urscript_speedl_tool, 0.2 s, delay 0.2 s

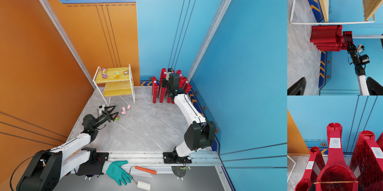R 184 474 571, -3 32 95, 100 0 3, 36. L -221 596 347, 73 1 68, 0 -100 2, 92. Camera 794, 0 77 64, 100 0 0

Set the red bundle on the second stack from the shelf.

speedl(in_tool([-0.039, 0.000, 0.007, 0.00, 0.02, -0.02]), a=5) # right
rq_move(255) # right
speedl(in_tool([0.000, 0.000, 0.000, 0.00, 0.00, 0.00]), a=5) # left
rq_move(0) # left
